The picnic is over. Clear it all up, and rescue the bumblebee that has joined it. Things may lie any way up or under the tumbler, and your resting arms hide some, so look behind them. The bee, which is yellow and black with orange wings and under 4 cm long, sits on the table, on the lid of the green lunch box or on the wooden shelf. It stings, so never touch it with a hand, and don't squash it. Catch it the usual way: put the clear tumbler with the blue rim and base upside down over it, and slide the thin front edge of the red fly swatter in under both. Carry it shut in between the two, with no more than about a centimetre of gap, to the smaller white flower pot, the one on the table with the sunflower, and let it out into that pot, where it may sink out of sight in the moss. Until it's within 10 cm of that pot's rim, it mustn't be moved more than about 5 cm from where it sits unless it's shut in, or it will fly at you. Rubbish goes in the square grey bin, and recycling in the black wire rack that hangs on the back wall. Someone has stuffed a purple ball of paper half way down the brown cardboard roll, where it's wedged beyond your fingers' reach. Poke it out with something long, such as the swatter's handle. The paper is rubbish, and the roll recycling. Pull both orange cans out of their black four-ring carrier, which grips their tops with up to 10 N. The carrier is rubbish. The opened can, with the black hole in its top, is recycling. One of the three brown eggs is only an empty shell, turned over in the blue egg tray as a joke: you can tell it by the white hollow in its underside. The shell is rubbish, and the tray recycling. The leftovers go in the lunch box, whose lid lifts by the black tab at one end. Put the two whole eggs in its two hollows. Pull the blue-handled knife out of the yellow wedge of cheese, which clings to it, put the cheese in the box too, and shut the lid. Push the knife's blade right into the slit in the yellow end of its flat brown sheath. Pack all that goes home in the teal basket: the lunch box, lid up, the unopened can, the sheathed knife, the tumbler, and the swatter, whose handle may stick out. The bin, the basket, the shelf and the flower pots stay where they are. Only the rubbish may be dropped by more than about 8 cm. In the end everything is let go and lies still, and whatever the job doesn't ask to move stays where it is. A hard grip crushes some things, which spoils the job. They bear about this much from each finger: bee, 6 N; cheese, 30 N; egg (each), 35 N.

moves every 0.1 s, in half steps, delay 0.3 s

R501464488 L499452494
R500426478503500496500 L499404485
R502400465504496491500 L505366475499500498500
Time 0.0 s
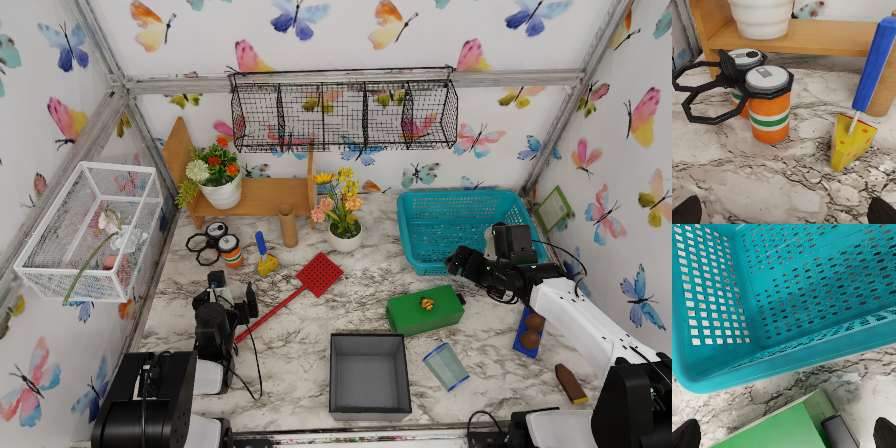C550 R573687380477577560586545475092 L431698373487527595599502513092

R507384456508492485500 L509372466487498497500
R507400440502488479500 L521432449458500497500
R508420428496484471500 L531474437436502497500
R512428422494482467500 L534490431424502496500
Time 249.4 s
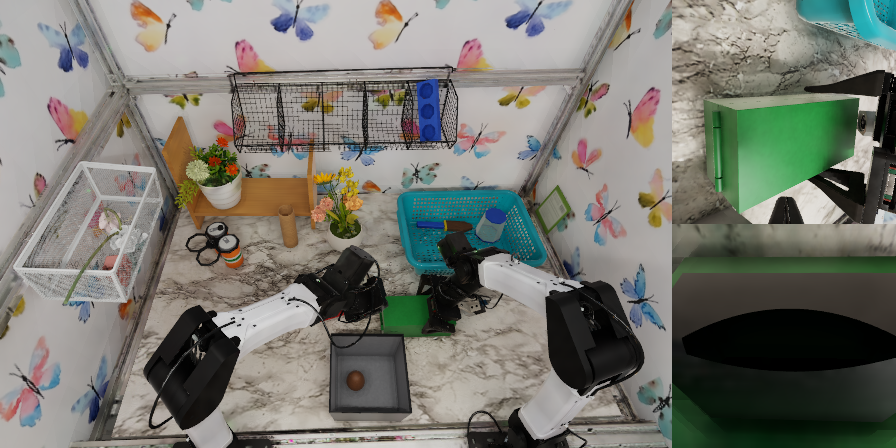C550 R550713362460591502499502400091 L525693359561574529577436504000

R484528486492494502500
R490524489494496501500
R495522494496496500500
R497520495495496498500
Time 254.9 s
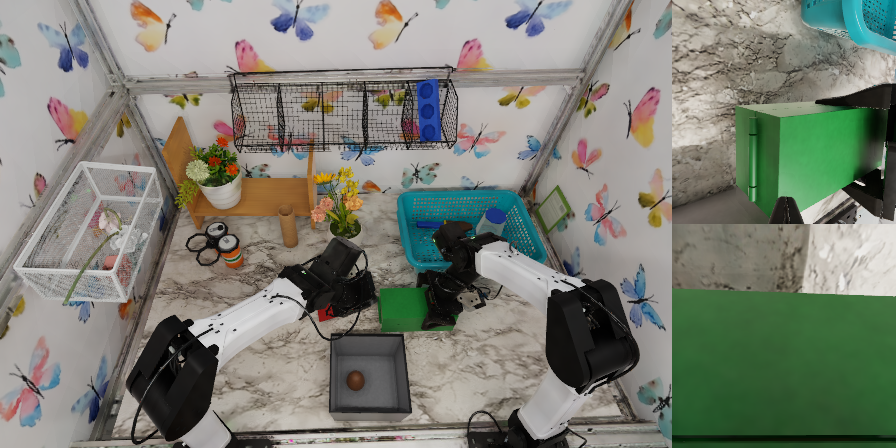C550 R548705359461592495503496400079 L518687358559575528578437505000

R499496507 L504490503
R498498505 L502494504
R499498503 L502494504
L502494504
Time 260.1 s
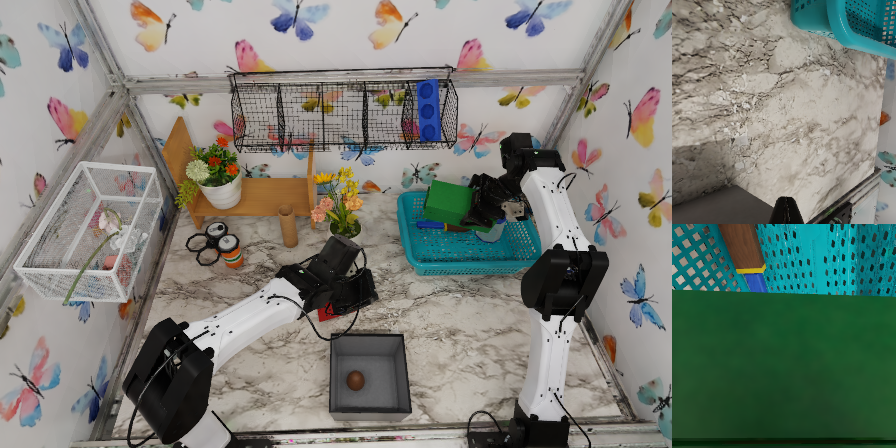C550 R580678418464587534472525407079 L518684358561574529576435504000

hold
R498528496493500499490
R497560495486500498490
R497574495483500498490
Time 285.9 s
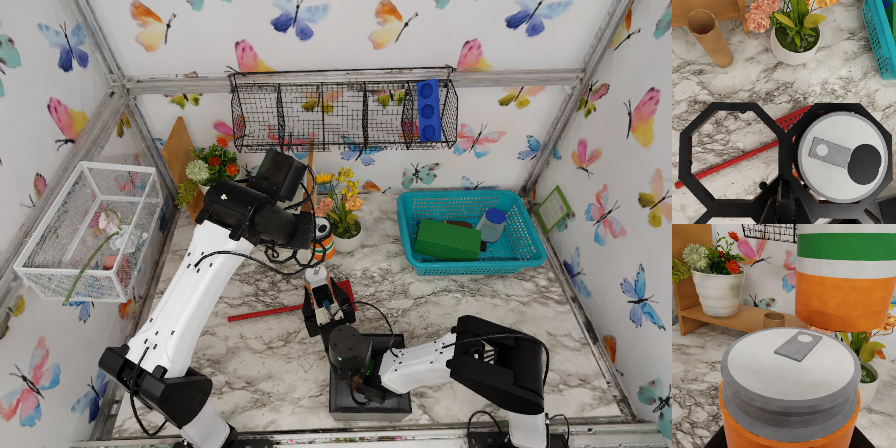C550 R487675362468500595594492532053 L478642369517584551597494478007

R595492510466512495490
R566536506468508485490
R564542507466506486490
R571532511466506491490
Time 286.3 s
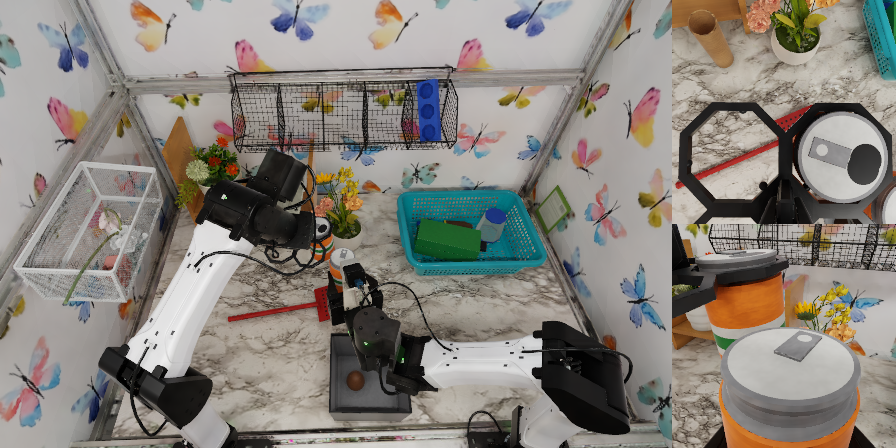C550 R504658361473508596596502527053 L478642369516584551598494479007

R584516515464506496490
R569504512470506499490
R564502510469506500490
R563502513467504501490
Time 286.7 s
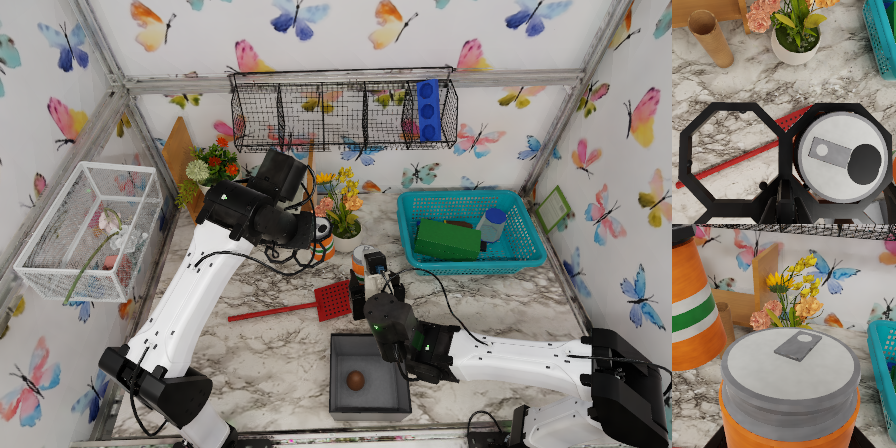C550 R514661363477521595597500523053 L478642369516584551597494479007

R574498516466506504490
R565494512471506506490
R561496509471504504490
R564504510468504503490
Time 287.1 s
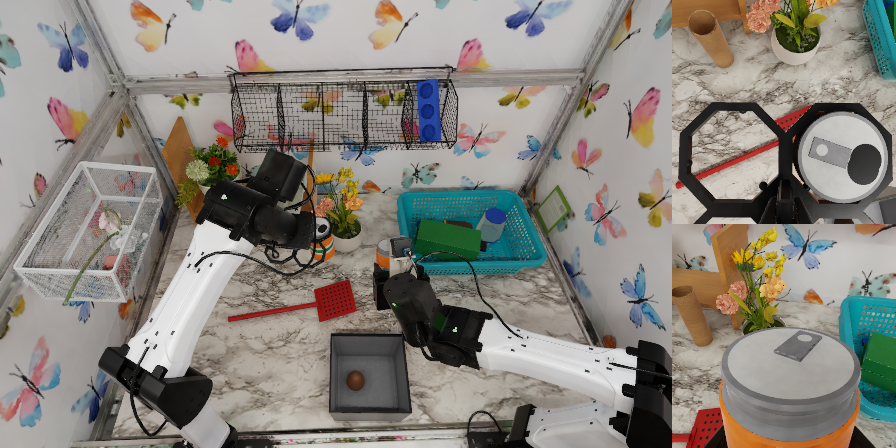C550 R526661367482534592598503518053 L478642369516584551597494479007

R573508514465504502490
R562504511472504503490
R555508510471502501490
R556512512469500500490
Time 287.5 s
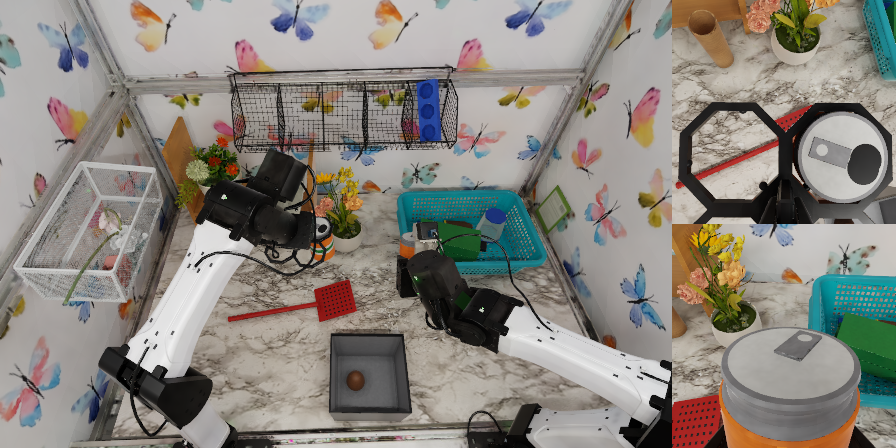C550 R541661371488548587599506510053 L478642369516584551597494479007

R565516521465500498490
R554514517470500498490
R546522515470498498490
R548526515466498500490
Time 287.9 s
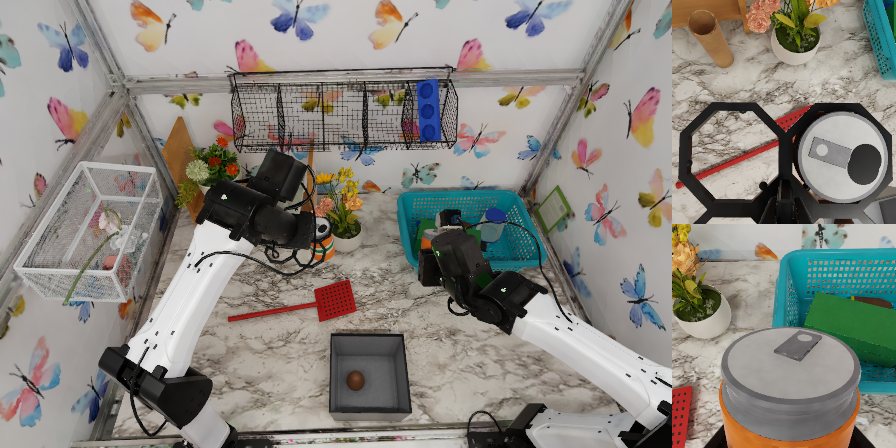C550 R553662375493559581600508503053 L478642369516584551597494479007

R561524522464500500490
R550516519471500501490
R546518515471498501490
R547524516470496502490
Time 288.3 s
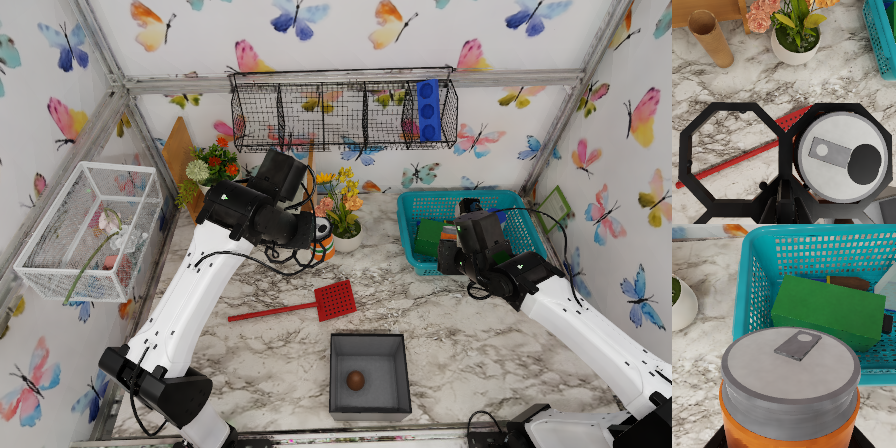C550 R562665379496568573600508498053 L478642369516584551597494479007

R558526526465498502490
R549522520471500501490
R545524517471498504490
R547528516471498504490
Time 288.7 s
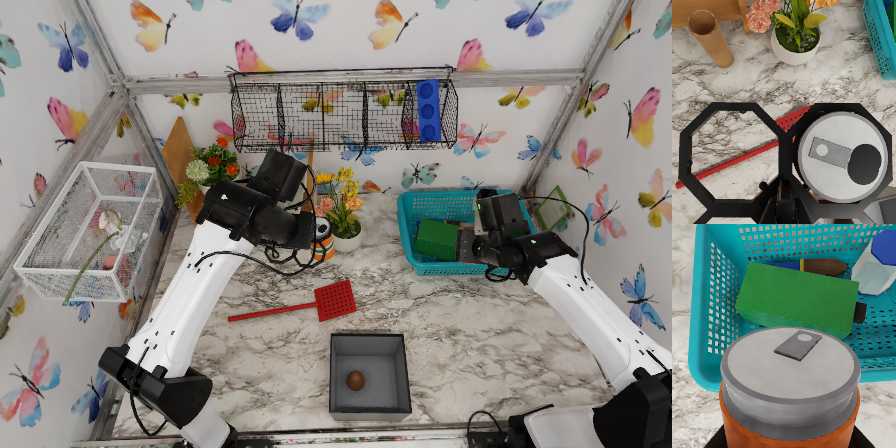C550 R575668384499578563599508491053 L478642369516584551597494479007

R557530527466500504490
R549528520472502503490
R542532516471500504490
R546534515469500505490
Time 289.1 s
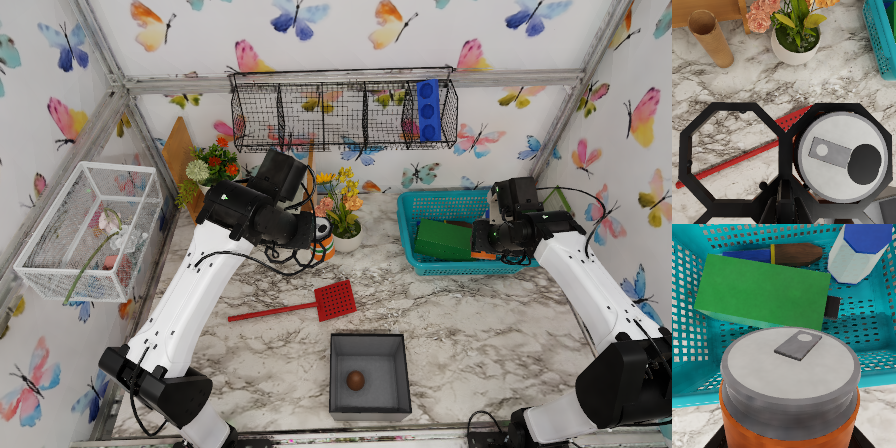C550 R585671390501585553599507486053 L478642369516584551597494479007

R554538526467502506490
R548536518471502504490
R543544514471502504490
R539546514469502505490
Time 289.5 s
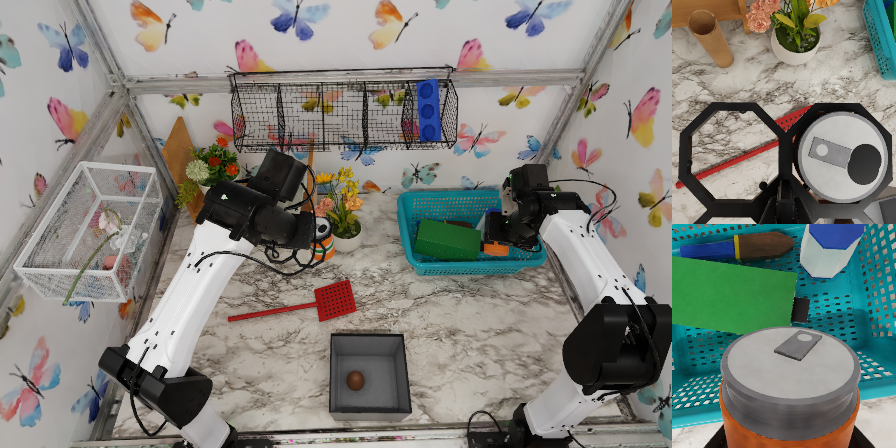C550 R595675396503590543598506482053 L478642369516584551597494479007

R541548524470502507490
R544560524469504505490
R546568519468504503490
R538570517467504501490
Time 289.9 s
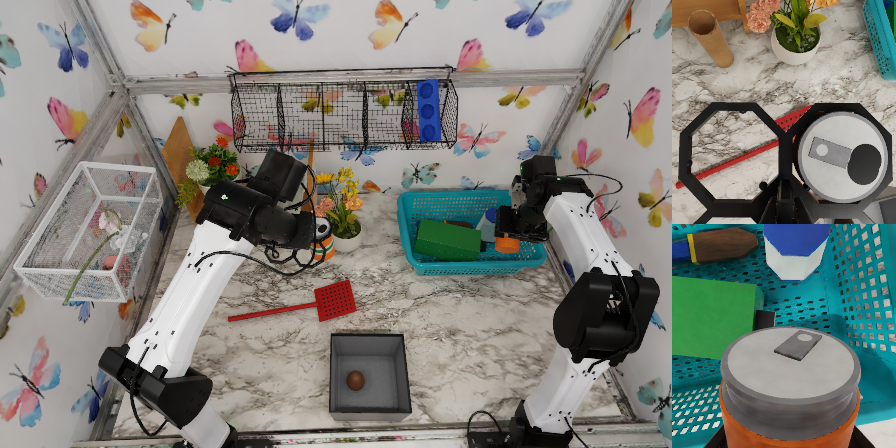C550 R602680400504594534598504478053 L478642369516584551597494479007

R535568516469504500490
R524552503475502499490
R514552488479502502490
R508550480483500502490
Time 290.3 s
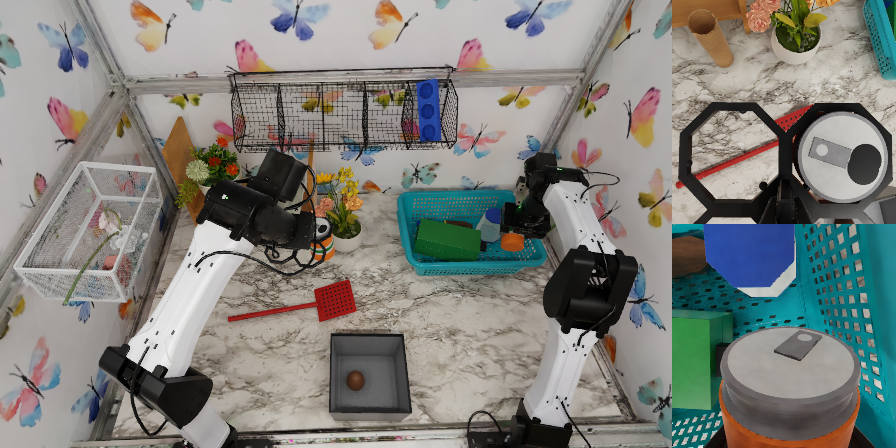C550 R610689408505597525597502475053 L478643369516584551598494479007

R504554482486500503490
R502560483485500501490
R502554486488500502490
R502546490492500502490
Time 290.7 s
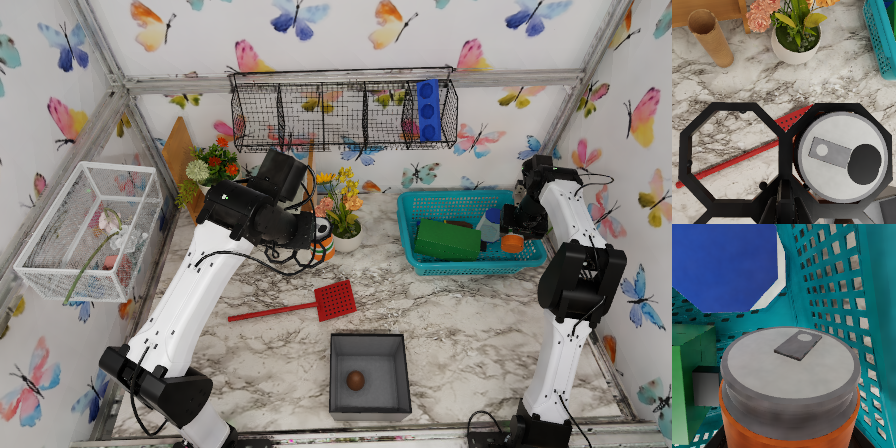C550 R613695410505598520596500474053 L478643369516584551598494479007

R501544488492500502490
R500540487492500502490
R501530488494500501490
R494522489493500504490
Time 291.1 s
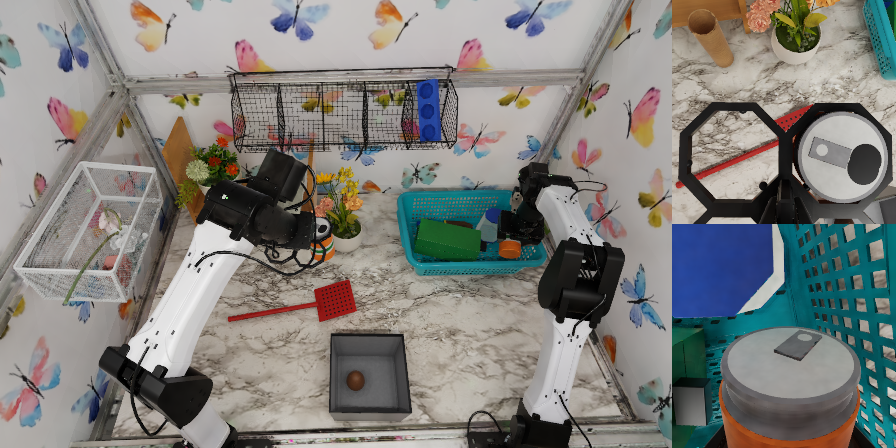C550 R613701410506598519596500474053 L478643369516584551598494479007

R490516489493500508490
R490512489493500508490
R491512487490500507490
R491512487490500507490
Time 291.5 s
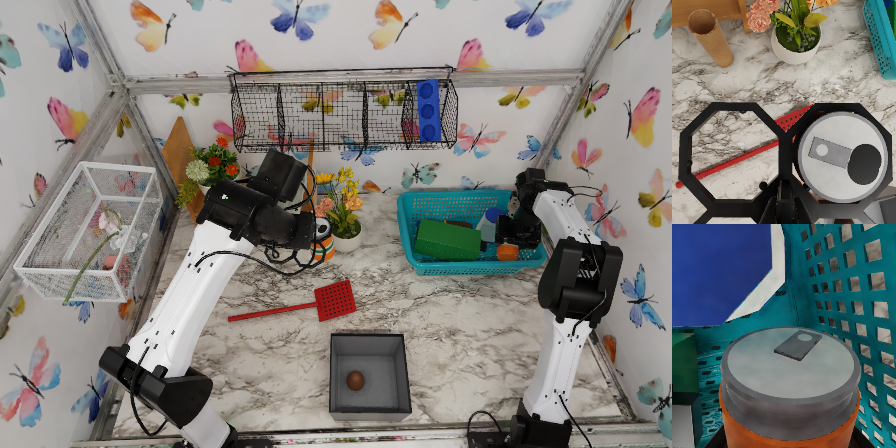C550 R613704410506598519596500474053 L478643369516584551598494479007

R493512486490500507490
R493512486490500507490
R493512486490500507490
R494512488491500505490
R495512491493500504490
R498508492
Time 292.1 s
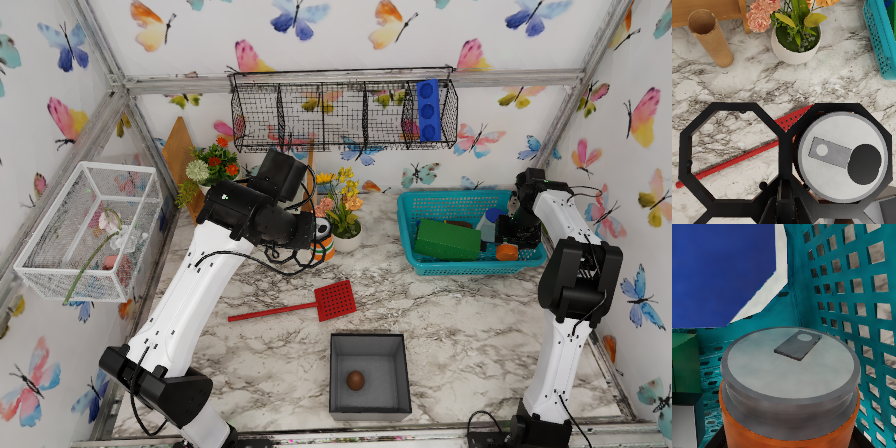C550 R612704410505598519597501474053 L478643369516584551598494479007

R498504496
hold
hold
hold
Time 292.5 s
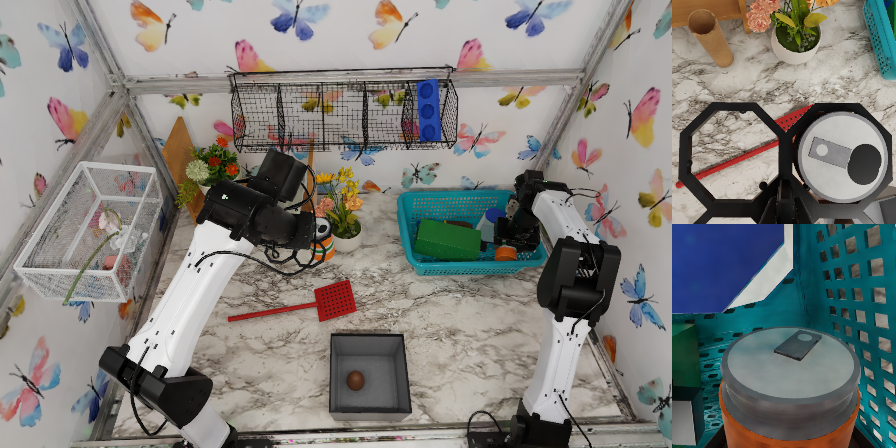C550 R612706408503599515597502474053 L478643369516584551598494479007

R501500502502500499514
R501498502502500499511
R501498502502500499510
hold
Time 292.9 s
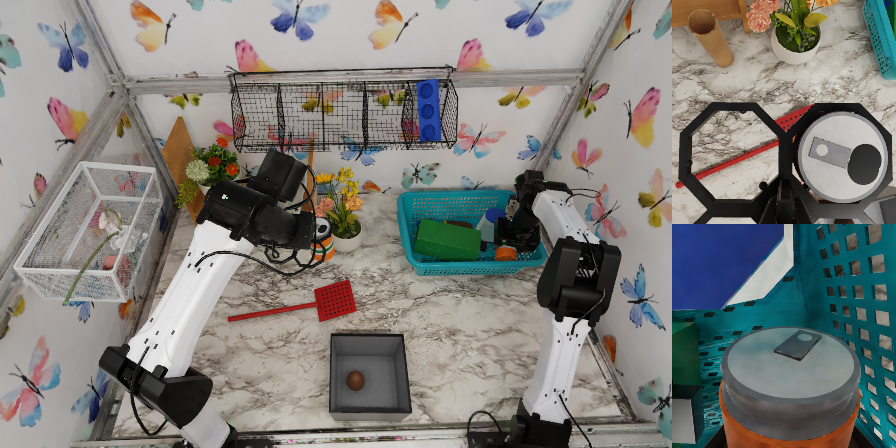C550 R612706408502599515597502474053 L478643369516584551598494479007

hold
hold
R496470493 L507500501500506496493
R492442488502498499500 L515498499501514493493
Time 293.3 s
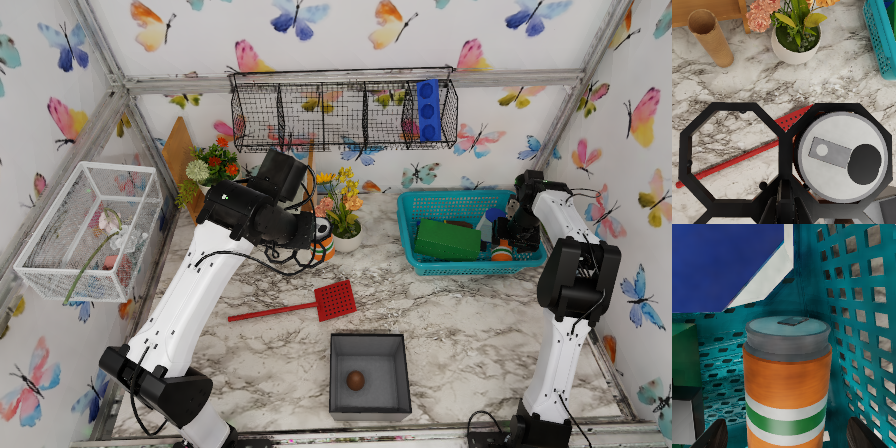C550 R612706409502599516597502474063 L478643369516584551598494479007

R489414483 L521498498503520489493
R492418484 L521496498503518489493
R473418469508492498500 L522488495507520487493
R454422454512486498500 L522474495511522486493
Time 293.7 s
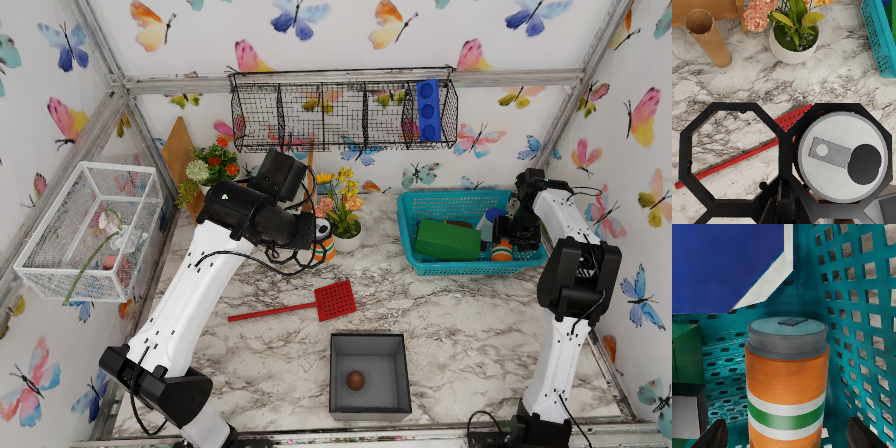C550 R612703409503599516597502474063 L479643369518585550597494476007

R440426445515480499500 L523472493511524483493
R433426449521476498500 L522470491513524482493
R432434456525474496500 L521468489513524482493
R432442456527474495500 L523466488513526482493
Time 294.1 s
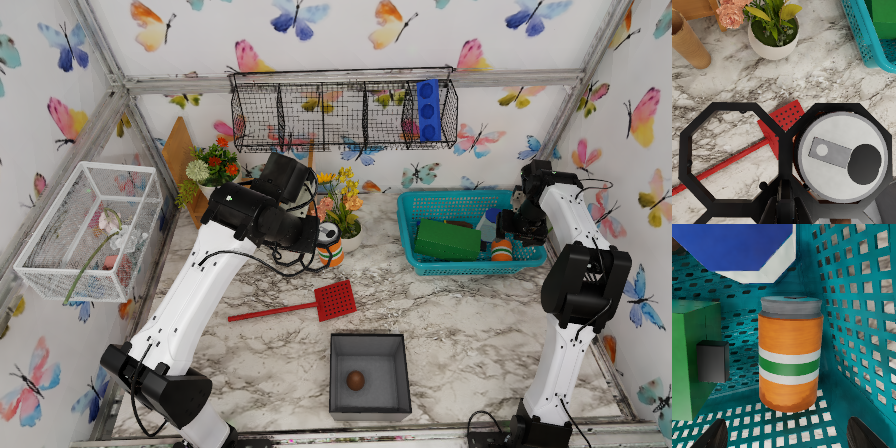C550 R608692403503598520597502477063 L483645368526584547594490467007

R450458472521480496500 L519466493512520485493
R454456472522480495500 L520470492512522485493
R455454469523480493500 L522470491512522485493
R447450453524478490500 L523468488513524482493
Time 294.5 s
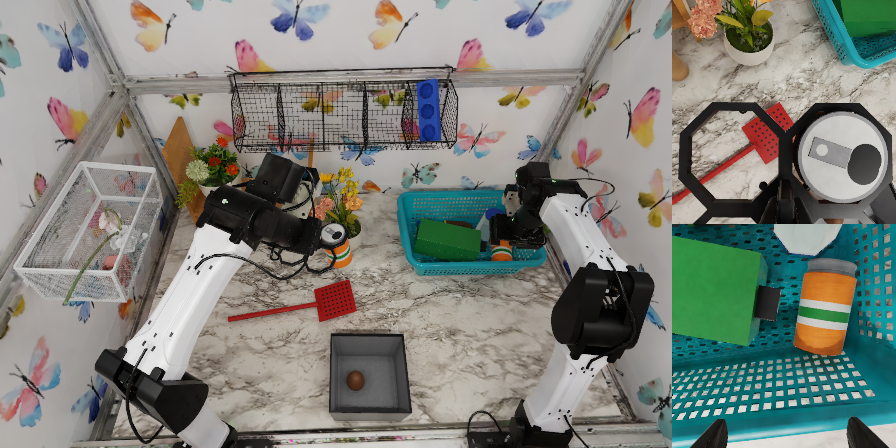C550 R599684395501596529599502488063 L486644367534582546590486459007

R439438452528476490500 L523466488513526482493
R440436454531476491500 L523464488515526481493
R444442457529478492500 L525464487515526481493
R462462470520484492500 L519468488511522483493
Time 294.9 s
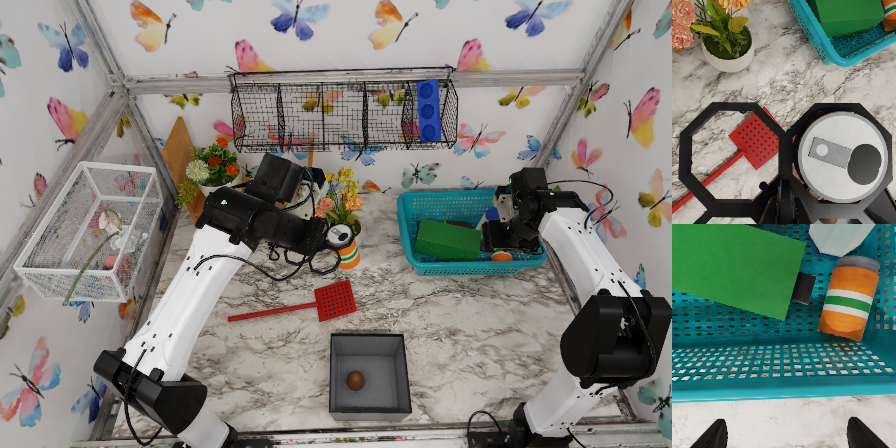C550 R591678389500593538600501498063 L489643366541580544585483451007

R461464473520484492500 L519466488513522482493
R458464467520484492500 L520464490513522482493
R448456455523480493500 L523464488513526482493
R460458467521484493500 L519466488512522485493
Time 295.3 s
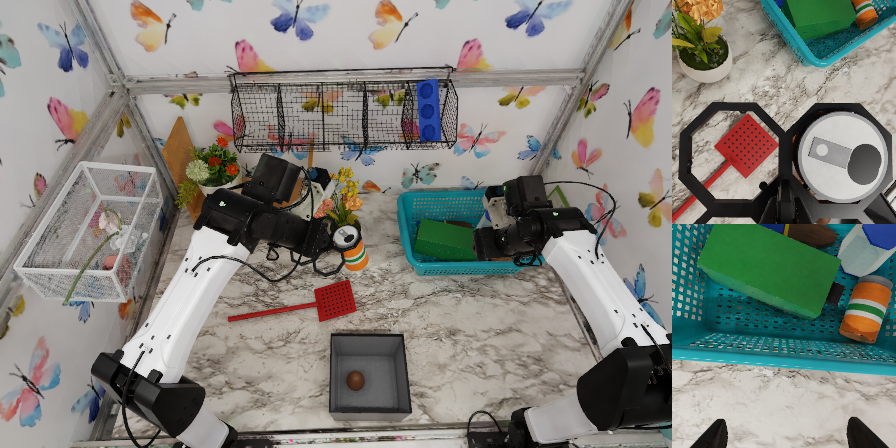C550 R582669382497587550600499509063 L492642366549577541579479443007

R463456467522488495500 L520470490511522483493
R460462467522488495500 L523474493511522483493
R448460457522486495500 L526478493510524481493
R463464467519492497500 L522478495510520484493
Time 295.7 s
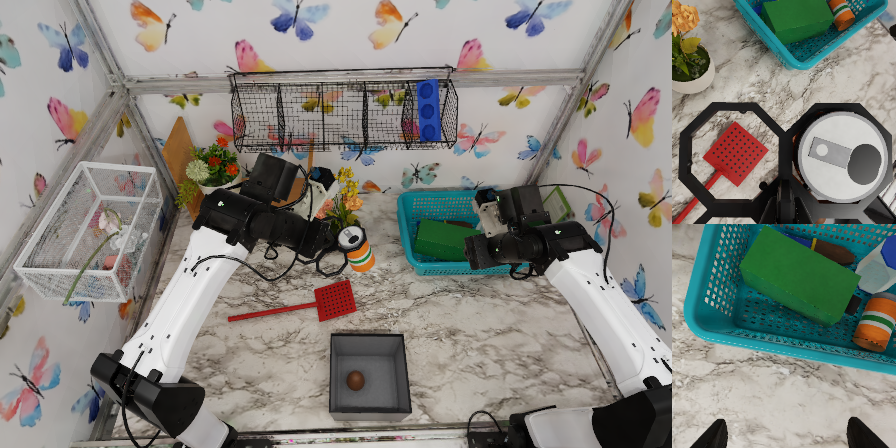C550 R574662376493582557598495518063 L494641365556574537573477436007

R466460468521492498500 L521476493510522484493
R465460466521492498500 L523474493510524484493
R451454458525486496500 L525474492509526482493
R466462468521492498500 L522478495508522485493
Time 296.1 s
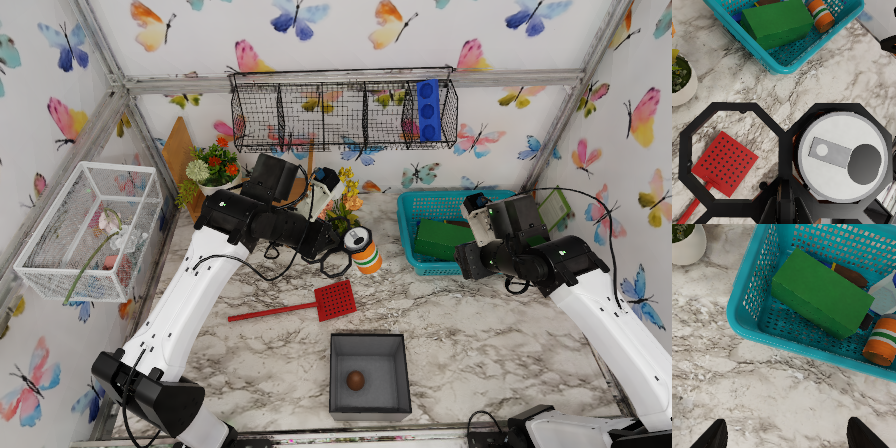C550 R566656369488576564596492527063 L497640364562571534567475430007

R471460470521494498500 L523474497510522484493
R468458469521494498500 L525468496511522483493
R457448459524488499500 L527462495514524479493
R468450469522492500500 L523462497513522482493
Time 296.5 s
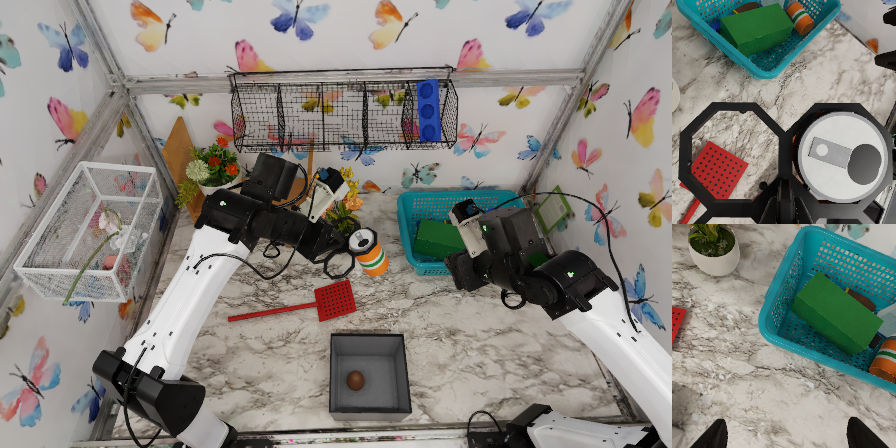C550 R558650362483570569592487536063 L499639363568568529559473424007

R473442469525494501500 L524460494515524481493
R471434465525494501500 L526460493514526479493
R461428455527490500500 L527460491514528479493
R479440468523496501500 L523462493512522480493
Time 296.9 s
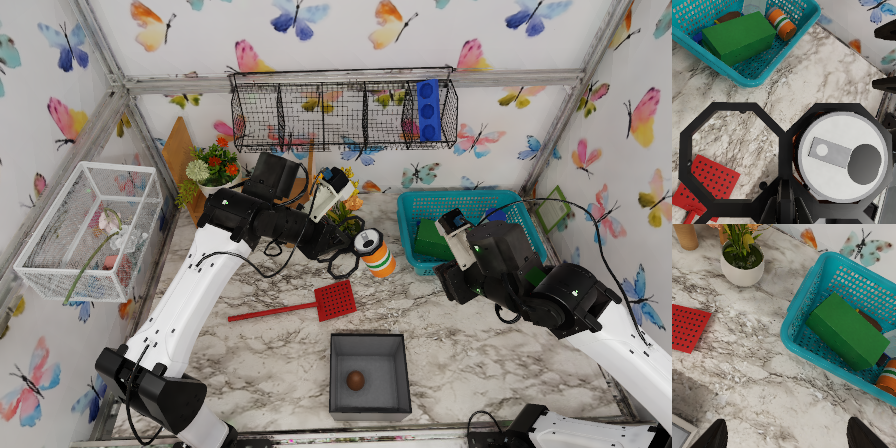C550 R550645356477565573588482544063 L502638362573564525552472419007

R478446471524496499500 L525464492512524480493
R471448470525494496500 L528464488510526481493
R453440461527488495500 L533466485510530481493
R470452477521494498500 L527470486510526484493
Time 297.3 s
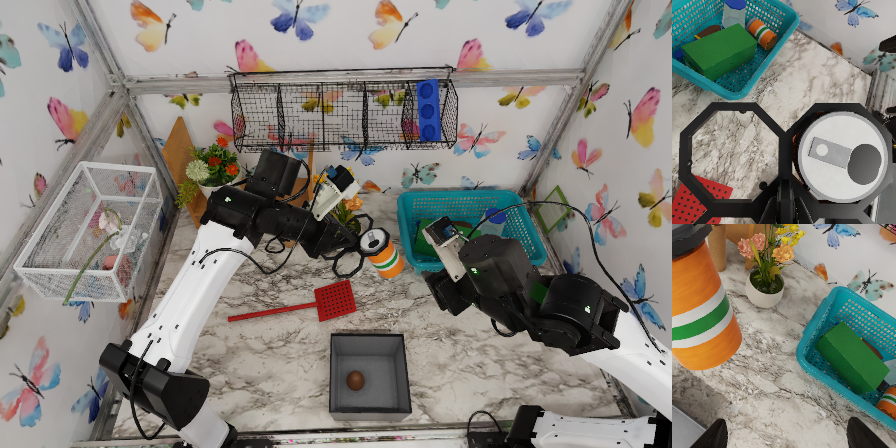C550 R542638349470557576583476550063 L505636361578559520543472414007

R476458483521498496500 L522474482508524485493
R479460486519498497500 L519474479505522484493
R472454481520494499500 L520474478505522484493
R478458484519496502500 L519476479503520485493
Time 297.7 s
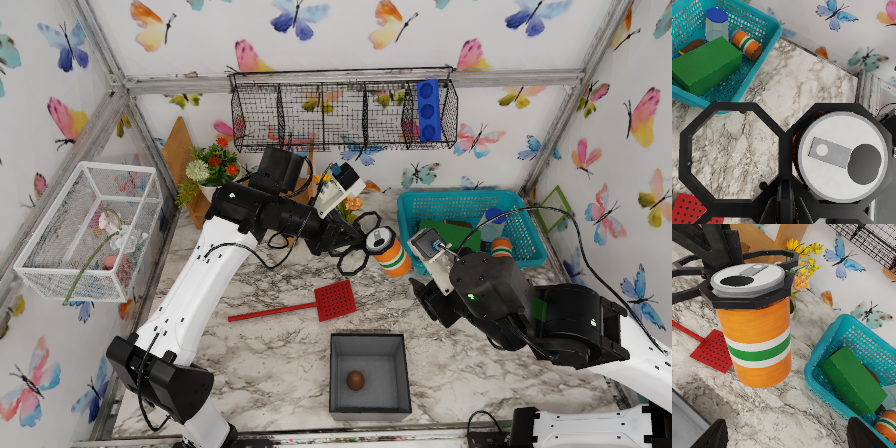C550 R534632343465551578578470555063 L508634361582555515535473410007

R485462488517498502500 L517478480504520487493
R486464489515500503500 L516478483503518487493
R486464494513500504500 L516478483503516489493
R487466496513500504500 L513478482502514490493
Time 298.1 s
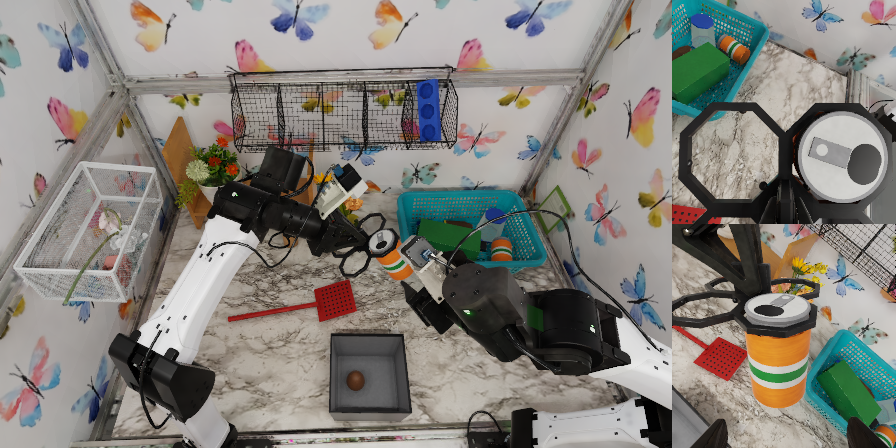C550 R530628339461547579574464557063 L509634360584553511529472408007

R493472499512502505500 L510480481502514490493
R494480501509502504500 L505480484502510490493
R496488505505502504500 L502482486503508492493
R496496505 L498482488503506492493
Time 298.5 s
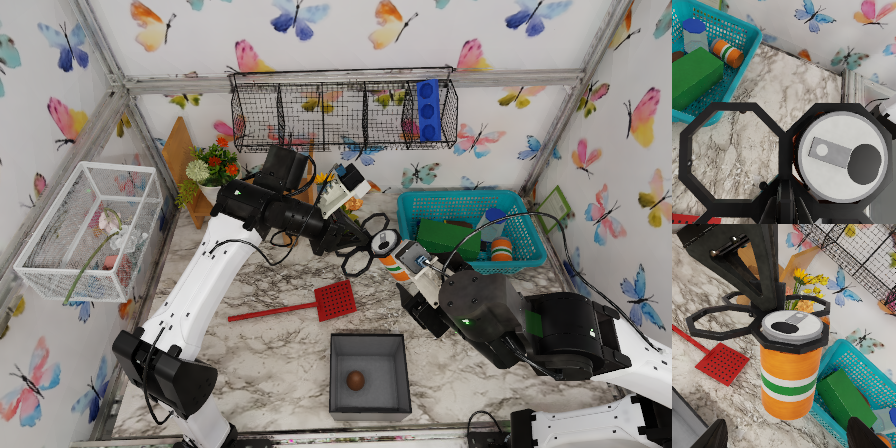C550 R527626337460544580572461557063 L511633359585552508525473407007

R496496505 L498482488503506492493
R496496505 L498482488503506492493
R497496504 L500482487503506492493
R497498504 L502482486503506492493
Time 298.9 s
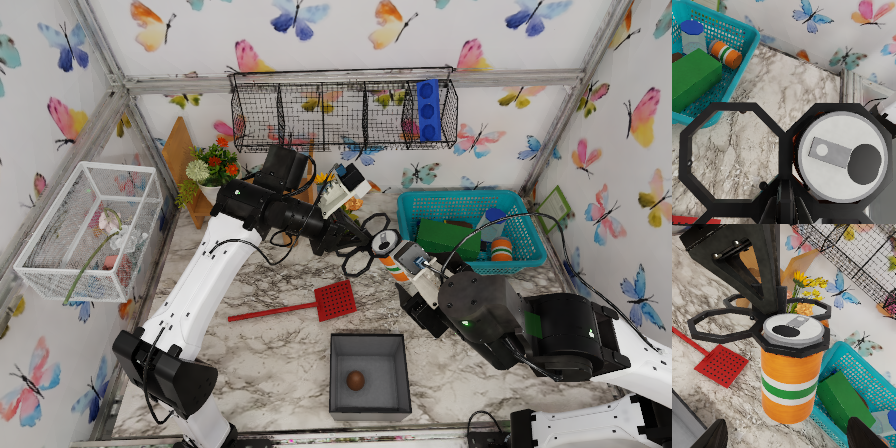C550 R527625337460543581572461557063 L511633359585551508525473407007

R497498504 L500482487503506492493
R497498504 L500482487503506492493
L500482487503506492493
L499484489503504494493
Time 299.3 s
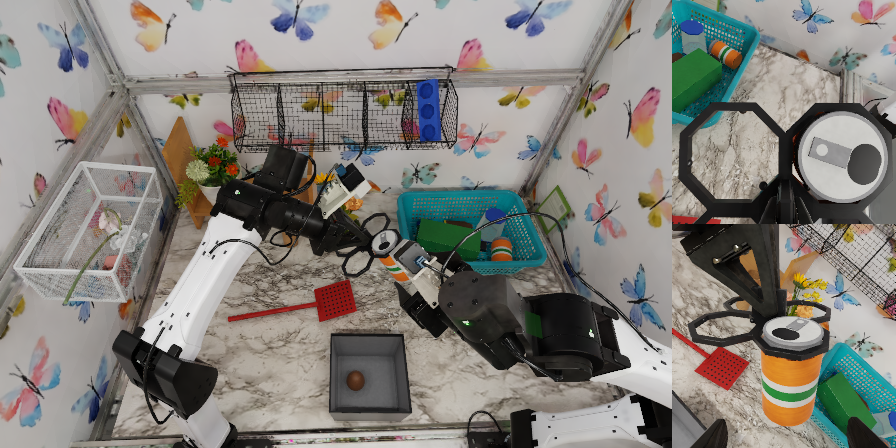C550 R527625337459543581572461557063 L511633359585551508525473407007

R503496501 L498484492504502495493
R503496501 L498488496
R504498500 L498494501
R505498502
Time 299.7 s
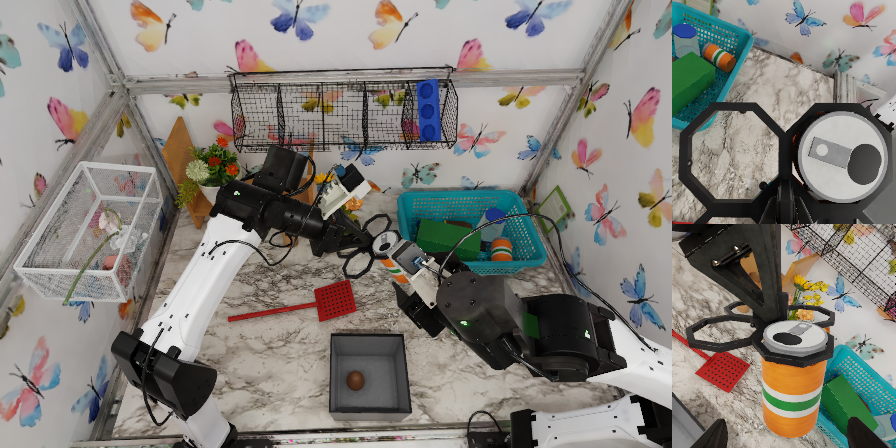C550 R526625337459542581573462557063 L511631357587549506522473406007

R504500500 L499502503
hold
hold
hold
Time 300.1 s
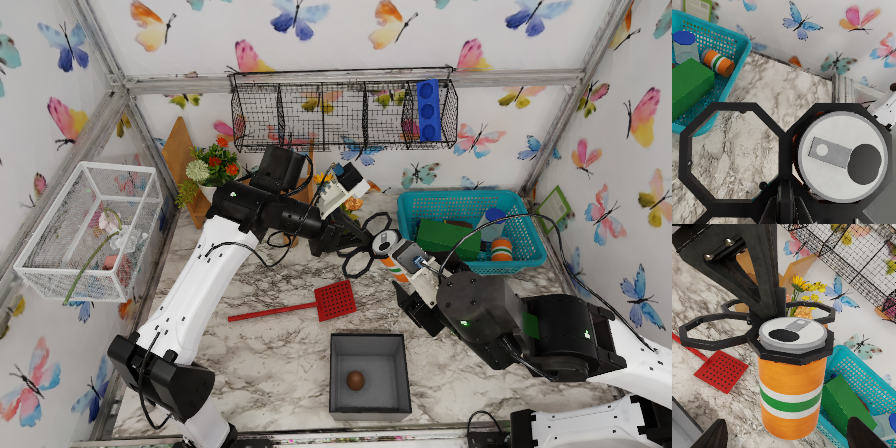C550 R526625337459542581573461556063 L511630357587548506521473406007

hold
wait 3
R500500500499500498528
R500500500499500498528
R500500500499500498515
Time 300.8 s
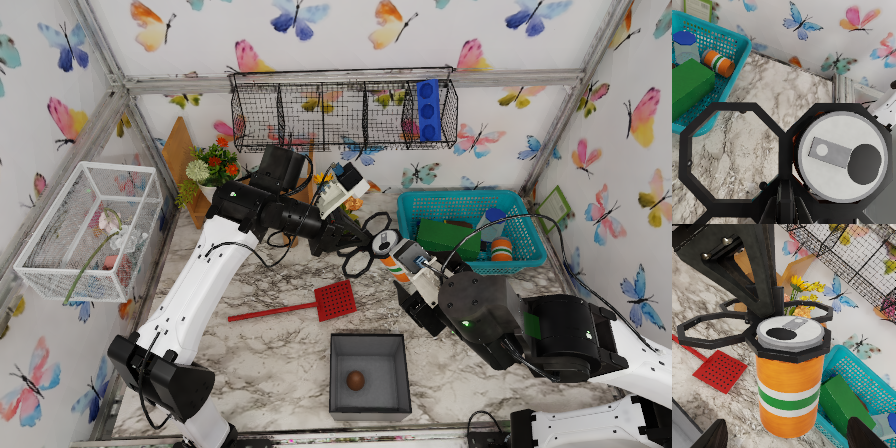C550 R527625338460541582573461556063 L511630357587548506521474406007

hold
hold
hold
R488512524
